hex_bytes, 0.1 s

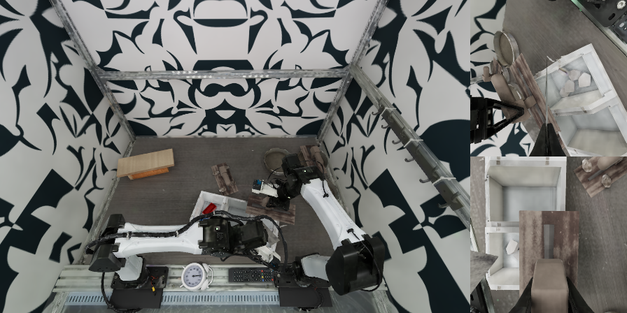R 131 721 351, -41 90 10, 24 1 97, 28. L 83 690 224, 50 77 40, -59 64 -49, 2. Camera 897, 0 78 63, 100 0 0

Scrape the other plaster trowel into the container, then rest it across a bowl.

8419677C476C81C8FBFFF73D81E7BB7E88066B6FFF
